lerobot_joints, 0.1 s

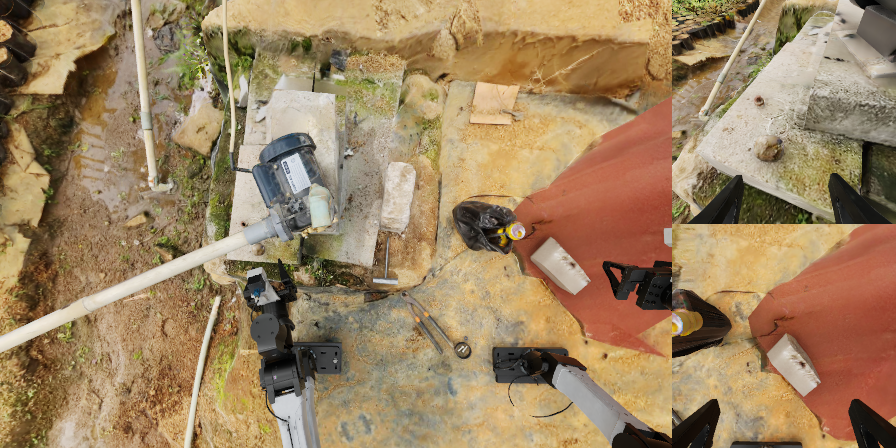R joints -12 77 99 -86 -5 -11, 271 -352 302, 45 0 -89, 1 -100 0, 95. L joints 16 32 15 -9 -1 -1, 256 386 144, 86 27 -43, 30 -95 0, 64. Camera 299 206 945, 8 2 -100, 0 -100 -2
{"right_j1.pos": -11.8, "right_j2.pos": 76.8, "right_j3.pos": 98.7, "right_j4.pos": -85.7, "right_j5.pos": -5.3, "right_j6.pos": -11.4, "right_grip.pos": 100, "left_j1.pos": 16.0, "left_j2.pos": 31.8, "left_j3.pos": 15.3, "left_j4.pos": -9.3, "left_j5.pos": -1.2, "left_j6.pos": -1.2, "left_grip.pos": 67}

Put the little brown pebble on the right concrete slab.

{"right_j1.pos": -11.8, "right_j2.pos": 76.8, "right_j3.pos": 98.7, "right_j4.pos": -85.7, "right_j5.pos": -5.3, "right_j6.pos": -11.4, "right_grip.pos": 100, "left_j1.pos": 18.4, "left_j2.pos": 33.5, "left_j3.pos": 13.6, "left_j4.pos": -4.4, "left_j5.pos": 0.0, "left_j6.pos": -0.5, "left_grip.pos": 67}
